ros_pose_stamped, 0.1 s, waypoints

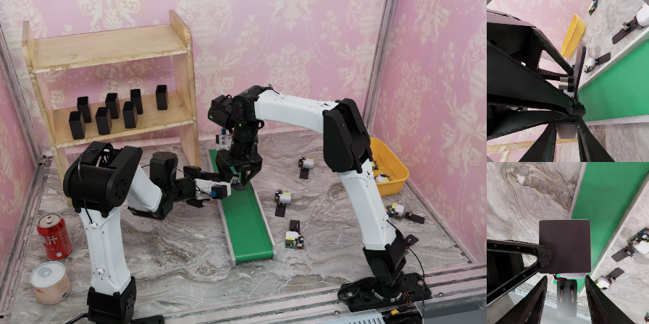R 309 -4 138, 1 18 -98, 28 -95 -17, 55. L 338 33 128, 45 -86 -23, -42 3 -91, 28. Camera -587 152 852, 80 -16 -58, -20 -98 0
right_pose: {position: {x: 0.3087, y: -0.0042, z: 0.1379}, orientation: {x: -0.986, y: -0.138, z: -0.019, w: 0.090}}
right_gripper: {position: 0.0551}
left_pose: {position: {x: 0.3381, y: 0.0329, z: 0.1277}, orientation: {x: -0.324, y: 0.716, z: -0.617, w: 0.038}}
left_gripper: {position: 0.0280}

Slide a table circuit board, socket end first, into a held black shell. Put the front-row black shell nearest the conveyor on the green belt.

right_pose: {position: {x: 0.3057, y: -0.0083, z: 0.1466}, orientation: {x: -0.986, y: -0.139, z: -0.030, w: 0.092}}
right_gripper: {position: 0.0547}
left_pose: {position: {x: 0.3380, y: 0.0334, z: 0.1269}, orientation: {x: -0.326, y: 0.716, z: -0.616, w: 0.040}}
left_gripper: {position: 0.0214}
